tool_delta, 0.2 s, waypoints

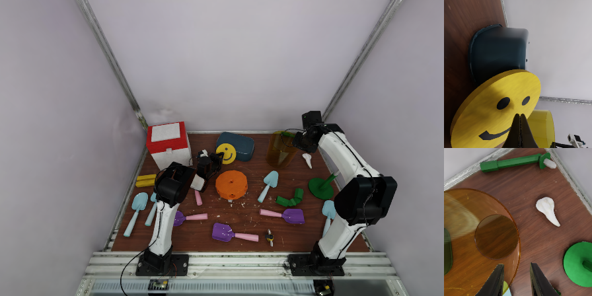R 392 609 517, 21 87 45, 86 6 -51, 27. L -4 735 567, 51 14 85, 8 -99 12, 2. Camera 800, -1 77 64, 100 1 0

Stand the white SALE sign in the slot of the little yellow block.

R500500500500500500499 L500517477492500500499
